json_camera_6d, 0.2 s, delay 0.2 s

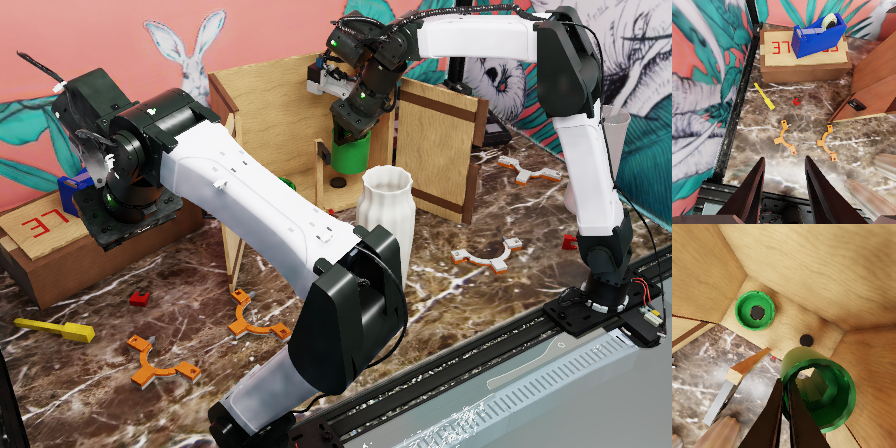R 11 -150 1229, -38 54 75, 58 -49 65, 8. L -259 3 841, -38 33 86, 76 -42 49, 43. Camera 797, 0 -78 -62
{"right": {"position": [0.011, -0.150, 1.229], "rotation": [-0.722, -0.681, 0.126, 0.578, -0.492, 0.651], "gripper": 0.008}, "left": {"position": [-0.259, 0.003, 0.841], "rotation": [-0.530, -0.843, 0.095, 0.761, -0.422, 0.493], "gripper": 0.043}}

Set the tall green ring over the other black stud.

{"right": {"position": [0.019, -0.132, 1.236], "rotation": [-0.748, -0.638, 0.186, 0.586, -0.502, 0.636], "gripper": 0.000}, "left": {"position": [-0.261, 0.001, 0.838], "rotation": [-0.513, -0.854, 0.089, 0.761, -0.405, 0.506], "gripper": 0.042}}
